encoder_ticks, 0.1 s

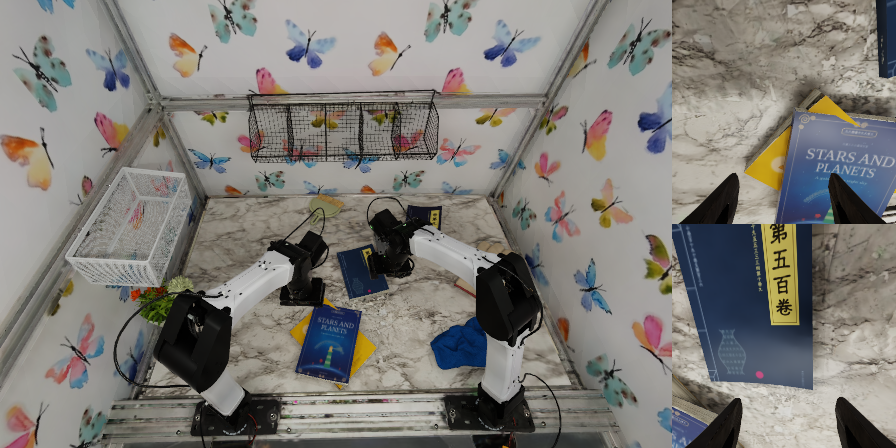R joints 35 113 89 -55 -1 25, 346 -81 81, 14 13 -98, 14 -98 -11, 67. L joints -32 94 69 -60 3 -26, 256 140 92, 5 -8 -100, -10 -99 8, 65. Camera -122 64 878, 64 -1 -77, -2 -100 0
2445,3334,3060,1417,2034,2329,67,1688,3115,2830,1367,2084,1755,65

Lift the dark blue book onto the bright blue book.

2344,3408,3157,1424,1888,2220,66,1708,3240,2955,1481,2153,1638,67
